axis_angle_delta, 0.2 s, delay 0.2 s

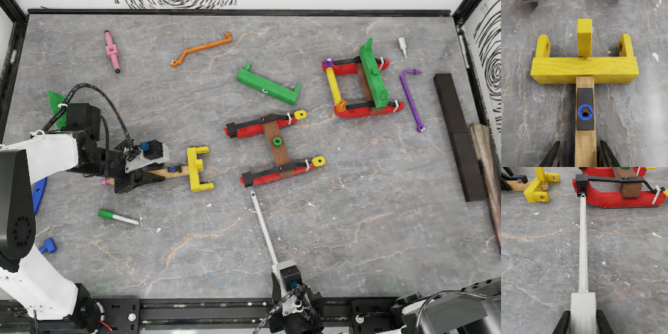R 77 -67 42, 83 26 -49, 29 -96 -1, 20. L 305 188 17, 10 -72 -68, -99 -13 -1, 31. Camera -7 5 853, 36 -2 -93, -1 -100 2

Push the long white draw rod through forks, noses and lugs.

right position: 0.0 0.0 0.0; rotation: 0.84 0.26 -0.48 0.1; gripper: 0.8
left position: -0.4 0.0 -0.3; rotation: -0.03 0.81 0.58 1.3; gripper: 2.5
